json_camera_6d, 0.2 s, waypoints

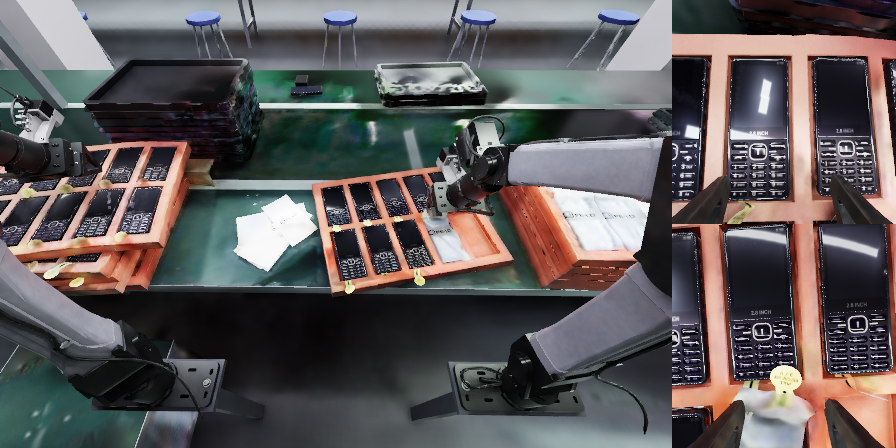R 255 -41 663, -5 21 98, 99 -8 7, 59. L -557 -117 593, -5 5 100, 99 -13 6, 75. Camera 557, -1 -61 -79
{"right": {"position": [0.255, -0.041, 0.663], "rotation": [-0.094, -0.975, 0.203, 0.994, -0.081, 0.072], "gripper": 0.059}, "left": {"position": [-0.557, -0.117, 0.593], "rotation": [-0.133, -0.990, 0.046, 0.990, -0.130, 0.056], "gripper": 0.075}}

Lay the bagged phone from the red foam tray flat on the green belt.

{"right": {"position": [0.253, -0.050, 0.686], "rotation": [-0.082, -0.984, 0.155, 0.996, -0.075, 0.053], "gripper": 0.057}, "left": {"position": [-0.577, -0.142, 0.596], "rotation": [-0.098, -0.994, -0.051, 0.994, -0.101, 0.050], "gripper": 0.074}}
